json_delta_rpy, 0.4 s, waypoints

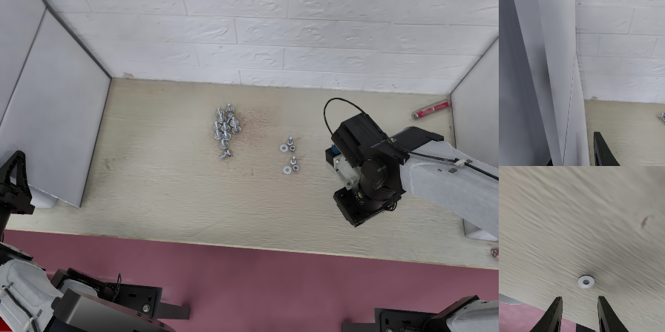R 213 -164 37, -2 1 -100, 54 -84 -2, 36. L 210 443 195, 100 2 -4, 2 -100 5, 24. Camera -4 1 703, 41 7 -91, 9 -100 -4

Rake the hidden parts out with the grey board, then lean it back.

{"right": {"position": {"x": -0.2, "y": 0.3, "z": 0.1}, "rotation": {"roll": 0.0, "pitch": 0.0, "yaw": 0.1}, "grip": 0.38}, "left": {"position": {"x": 6.6, "y": -0.5, "z": -1.8}, "rotation": {"roll": -7.4, "pitch": -2.1, "yaw": 1.4}}}
